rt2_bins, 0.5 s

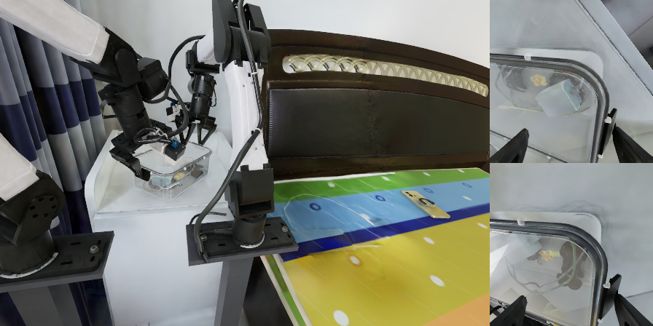R 324 -94 171, -24 18 -95, 70 -65 -30, 82. L 206 14 169, 25 -22 -94, -70 63 -33, 82. Camera -320 -37 440, 84 -30 -45, -27 -95 14

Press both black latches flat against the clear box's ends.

0 119 136 124 129 129 128 26 138 119 124 127 127 128 27
